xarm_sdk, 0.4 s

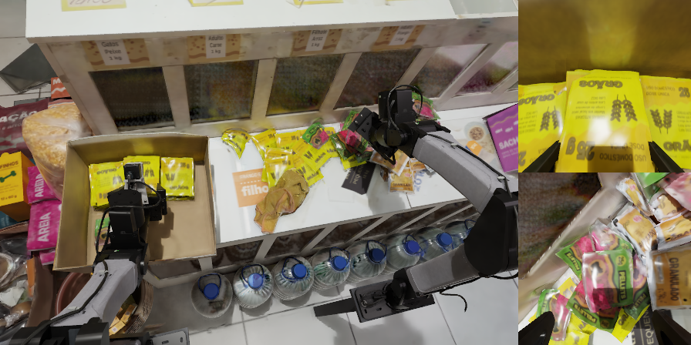R 417 -350 130, 55 -25 -80, -69 -68 -26, 91. L 367 271 90, 86 -4 -51, -9 -99 -6, 75. Camera 19 134 815, 42 -19 -89, -21 -97 11
right.set_servo_cartesian([416.5, -350.3, 129.8, -162.1, -32.8, -55.5])
right.set_gripper_position(842)
left.set_servo_cartesian([367.1, 271.1, 89.8, -173.2, -59.2, -10.8])
left.set_gripper_position(695)

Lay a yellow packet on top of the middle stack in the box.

right.set_servo_cartesian([416.1, -350.5, 129.6, -162.3, -32.9, -55.5])
right.set_gripper_position(847)
left.set_servo_cartesian([367.8, 273.2, 93.5, -172.7, -59.9, -10.8])
left.set_gripper_position(651)
